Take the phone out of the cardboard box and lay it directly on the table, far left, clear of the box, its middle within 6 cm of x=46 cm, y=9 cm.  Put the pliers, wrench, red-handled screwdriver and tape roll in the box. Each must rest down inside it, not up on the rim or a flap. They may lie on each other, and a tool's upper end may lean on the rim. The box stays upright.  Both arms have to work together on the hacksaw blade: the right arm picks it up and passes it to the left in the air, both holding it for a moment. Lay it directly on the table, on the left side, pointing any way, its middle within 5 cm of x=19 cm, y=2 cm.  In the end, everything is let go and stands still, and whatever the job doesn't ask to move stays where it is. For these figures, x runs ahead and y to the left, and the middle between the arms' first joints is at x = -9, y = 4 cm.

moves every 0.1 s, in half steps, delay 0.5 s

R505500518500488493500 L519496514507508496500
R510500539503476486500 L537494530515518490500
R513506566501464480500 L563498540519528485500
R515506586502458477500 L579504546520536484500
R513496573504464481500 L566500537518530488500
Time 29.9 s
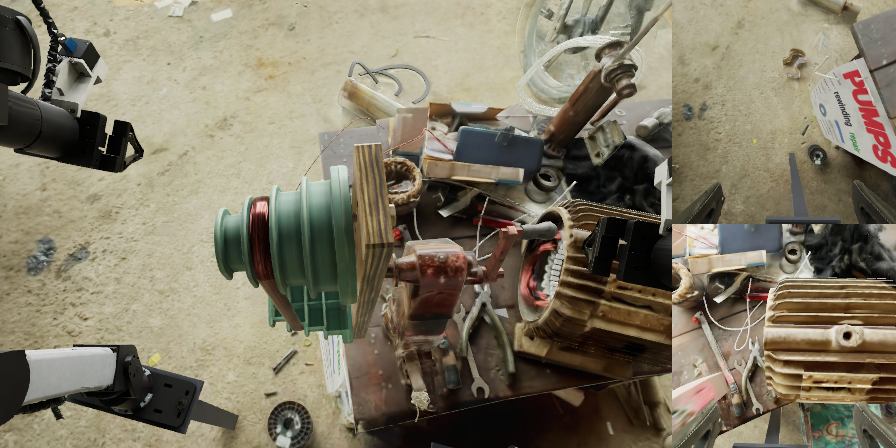C562 R592620305506587548598503482094 L424621343511589544598499478093

R514496575505464479500 L568502536518532488500
R513496576505464479500 L572504536520534487500
R509496574507466481500 L569508531515532487500
R509504581504464481500 L576508533517534486500
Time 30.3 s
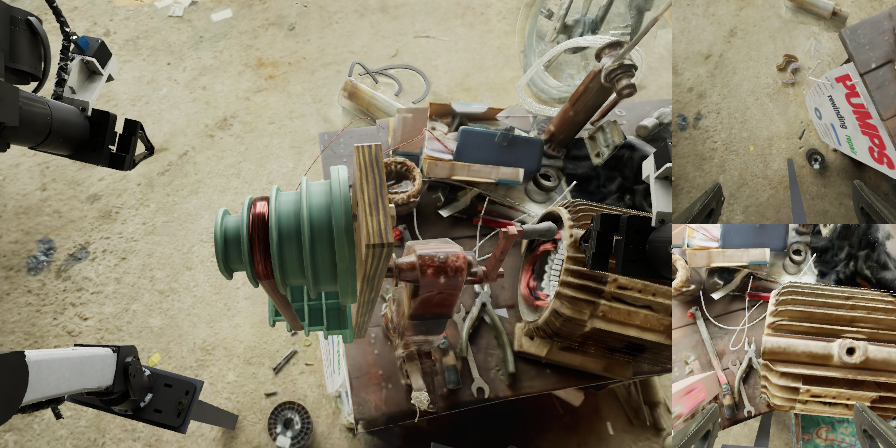C562 R594624311505589546600498495094 L430623346519587546595496469093

R510508583504462481500 L579508536520536487500
R509502574505466482500 L573508533518534488500
R509508578505464479500 L577510532518534488500
R509512581504460478500 L581508535523536487500
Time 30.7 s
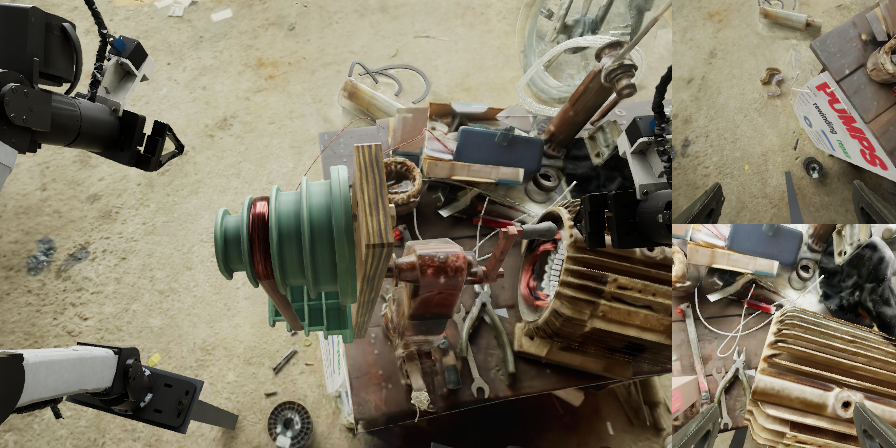C562 R596626322503589546599490512094 L440626350530583547589493455093

R508506572505466479500 L572508528521532488500
R510514575505464479500 L578508530523534487500
R510518575504462478500 L583508533524536486500
R509510567507466481500 L572504528523532487500
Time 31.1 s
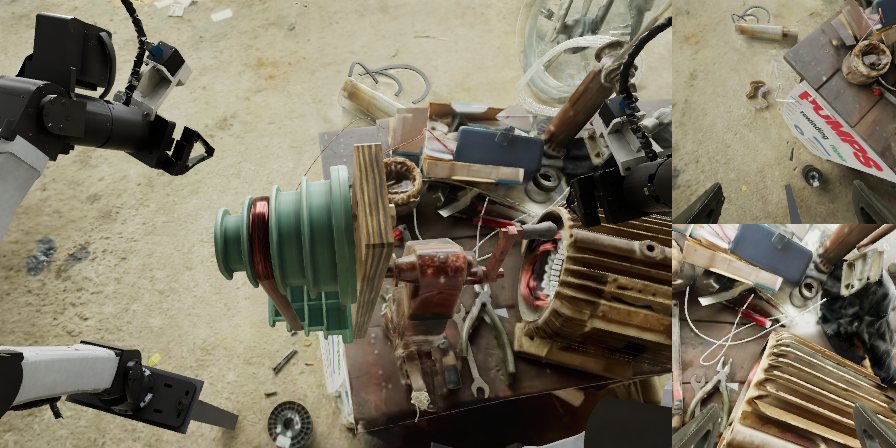C562 R598630333502590545595484527094 L450629353541579546581492442093

R506518570505464479500 L577508528524534489500
R508522572504460478500 L581508527527536487500
R504514563504466481500 L572504521524532489500
R505522564504464481500 L578508522525534488500
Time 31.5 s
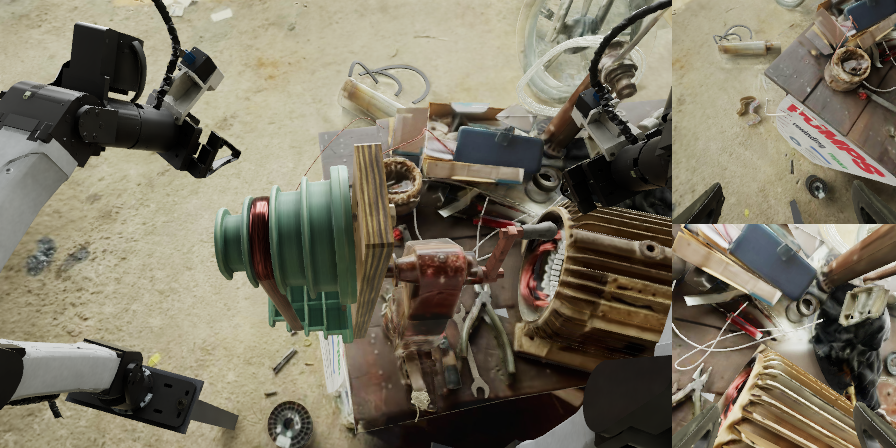C562 R600634344502589545587476543094 L460633356551574544570494429093

R505530564503460479500 L582506525530536487500
R505520554504466481500 L571504520527530487500
R505530557501464480500 L576508519528532488500
R503534558500460478500 L581506520532534486500
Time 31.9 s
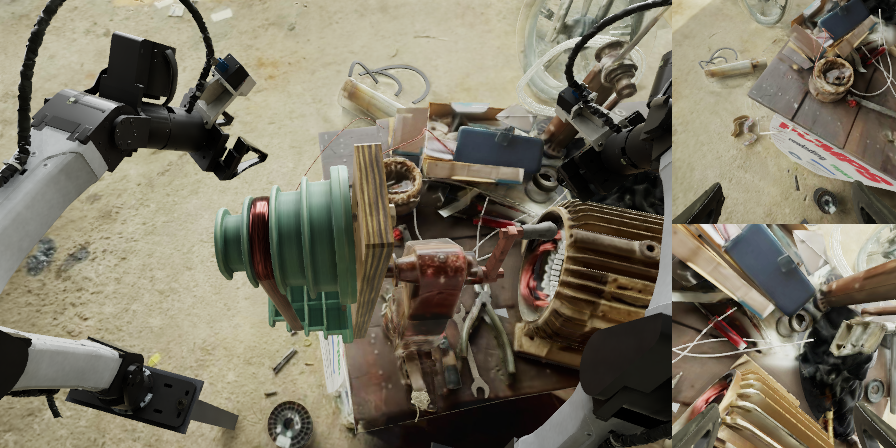C562 R601639354502589545576469557094 L471637359560569541559497419093

R503524551502466482500 L569500516528528488500
R502536549502464482500 L573508516530530487500
R504542548501460480500 L578508515534532487500
R500530543502468484500 L567502513530526487500
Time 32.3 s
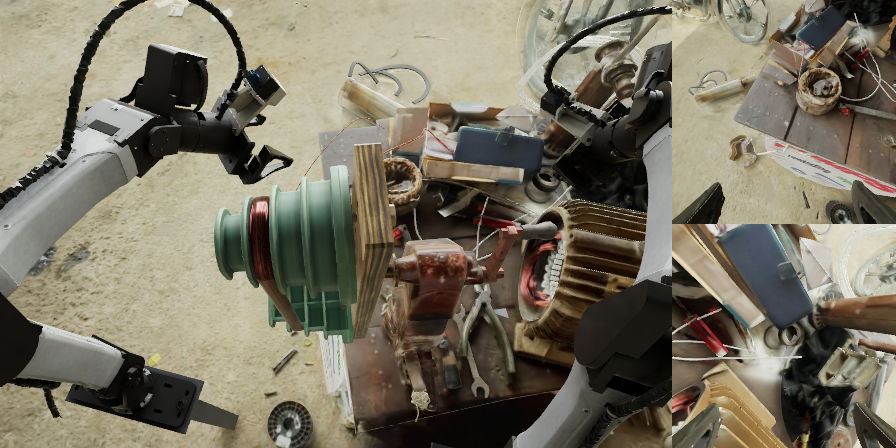C562 R603645361502590544564465569094 L481641362567563538547503412093

R501540545500466483500 L572514510530528487500
R499544544499462484500 L573516509530528487500
R498536540500468486500 L565512507528524488500
R499538537501470487500 L562522502523524492500
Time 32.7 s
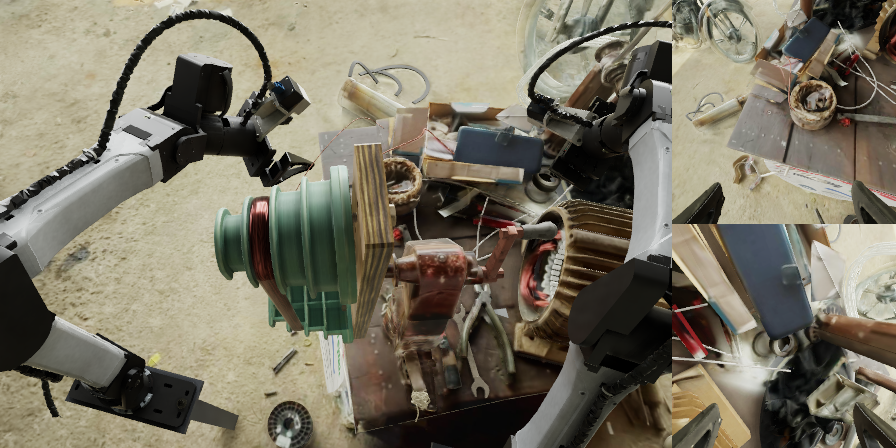C562 R604651367503590544548461578094 L491644364574556536536511407093

R496534529501474490500 L553520500520520491500
R496528529501476490500 L552518501519520492500
R493526529500480493500 L545520499516518492500
R493518522499486496500 L532510498513514494500
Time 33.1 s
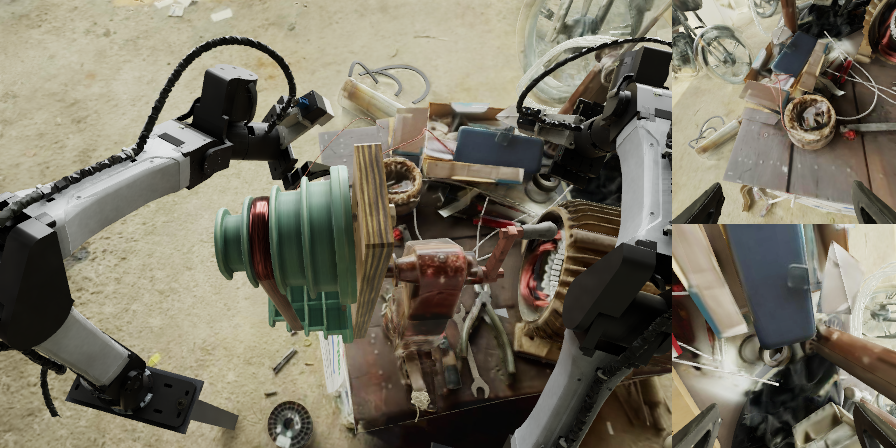C562 R606659373503590543533459585094 L501649366580551532525520405093

R491518518501488497500 L525504498512512492500
R491518516502490499500 L524502496510510493500
R491520516500492500500 L524506496510510493500
R491526516498494501500 L523512494507510496500
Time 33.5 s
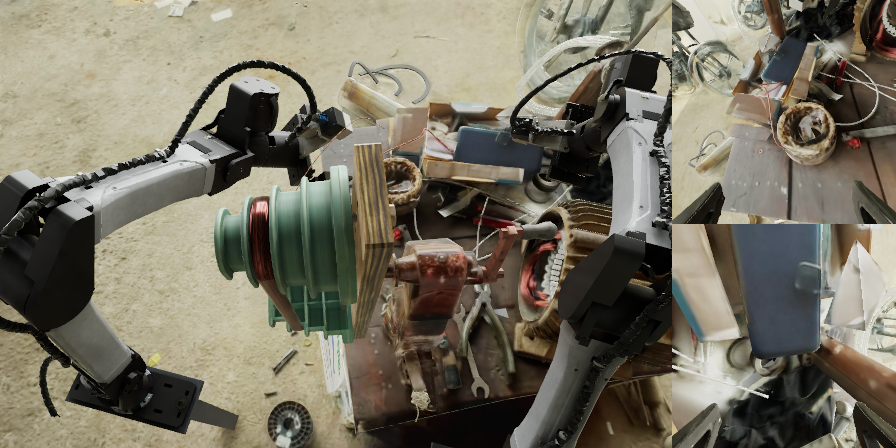C562 R606664376503591542522459588094 L508654366583548529518525405093

R490532514498494501500 L521514495507510496500
R488528515498494501500 L521512495507510496500
R488522515500494500500 L521510495507510496500
R489522512498494501500 L518506495507510496500
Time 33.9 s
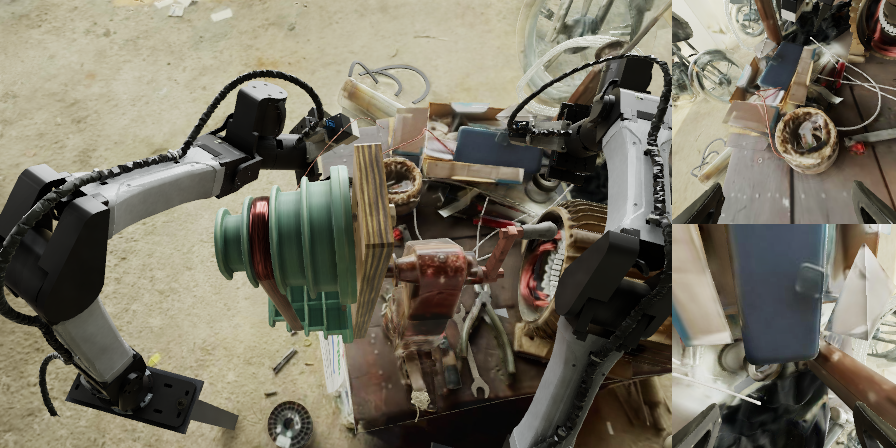C562 R607665378503590543518457589094 L510655366584546529516529406093

R490518509 L514502495505508497500
R491512508 L511500495504506495500
R491506508 L511498495504506495500
R491504508 L511498495504506495500
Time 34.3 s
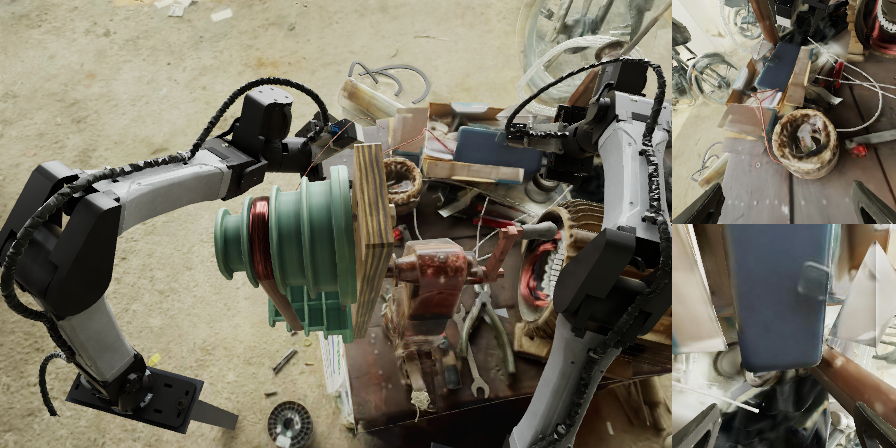C562 R607668379503591542517458589094 L512657366585545528515530406093

R491504508 L508500494502506496500
R492506506 L507502496502506496500
R492506503 L505504497
R494504499 L503504498
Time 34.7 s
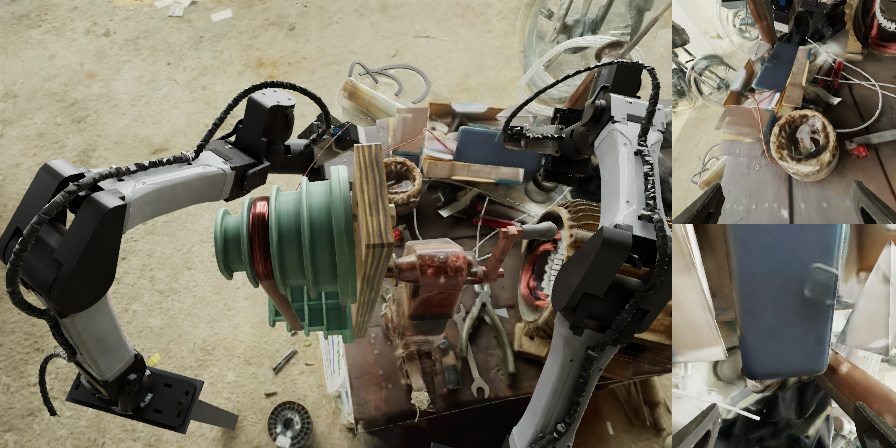C562 R606670380503591541517459590094 L513657366585545527514531406093

R496500498
hold
hold
hold
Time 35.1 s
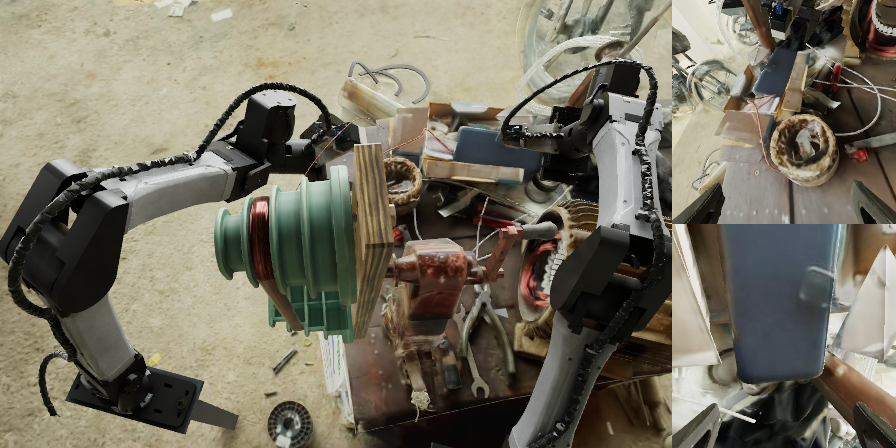C562 R606670381502591542515458590094 L514657366587543526512532406093

hold
R500516507
R502530513
R501540519498502501500
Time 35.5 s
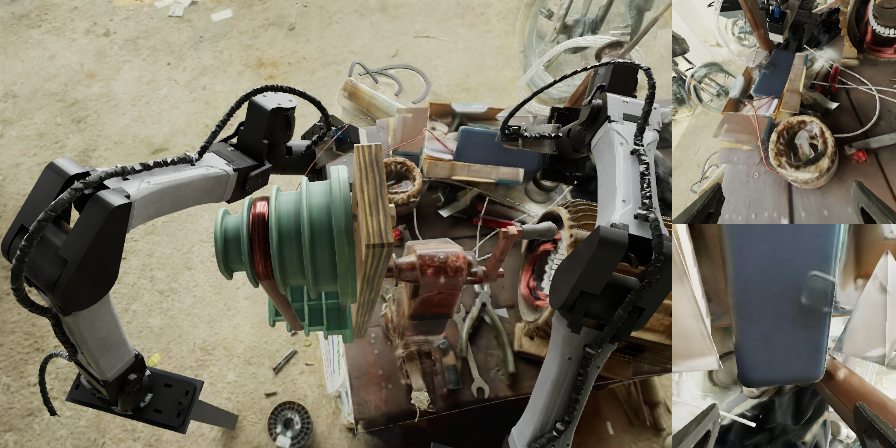C562 R605671381502591542515458590094 L514657366587542525512532406093

R502540521
R502528521
R502516518
R502508518504504499500
R503510519506504498500
R502514518504504499500
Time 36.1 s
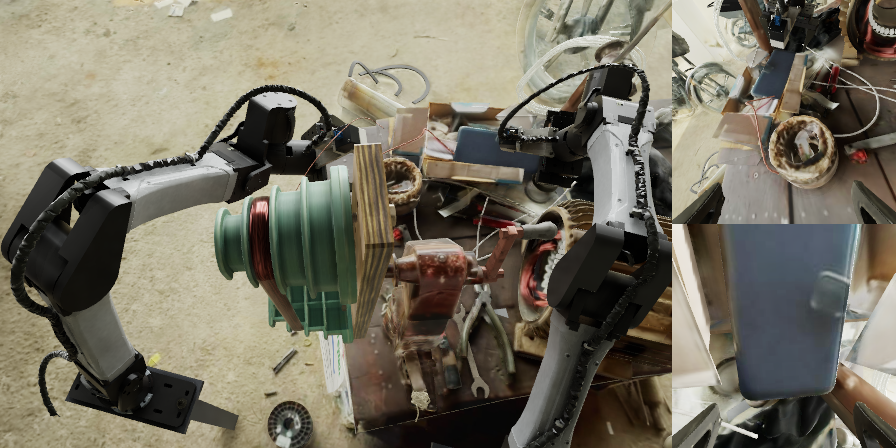C562 R605676382501592540515461591094 L514657366587542525512532406093

R504518517
R505520514
R506514513
R505504511504506499500
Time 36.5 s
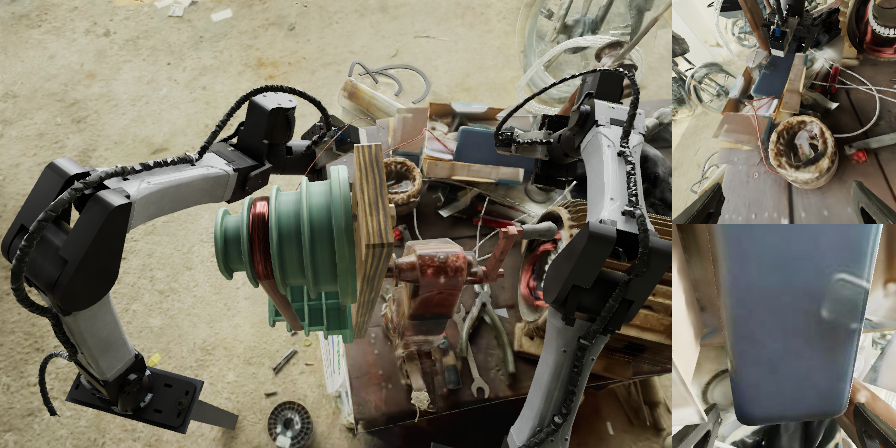C562 R605679383500592540515461591094 L514657366587542525512532406093

R505498511504506499500
R504496509504504499500
R503498508
R503498508
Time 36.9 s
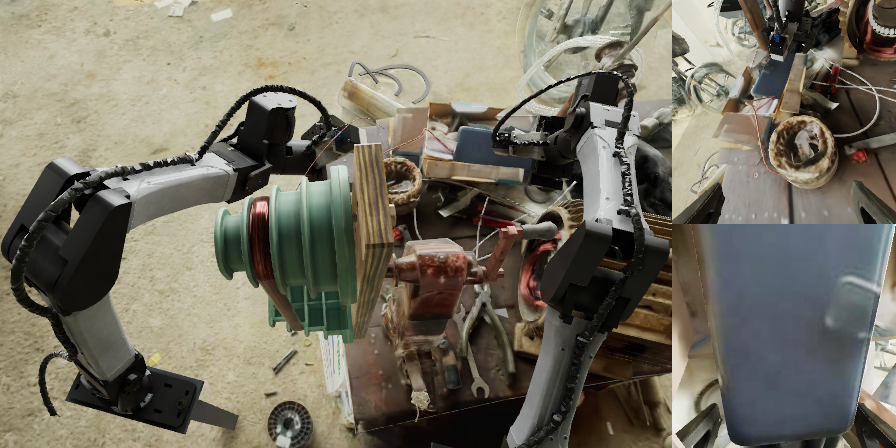C562 R605682384500592539515461591094 L514657366587542525512532406093

R504498507
R503500505
R502500503
hold
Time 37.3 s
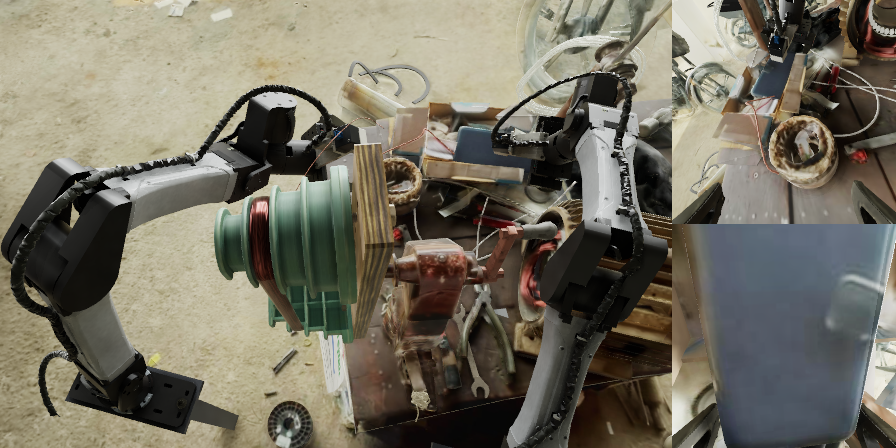C562 R605682385500592540516461591094 L514657366587542525512532406093

hold
R502502499499502498460
R502502499499502498460
R502502499500500500460
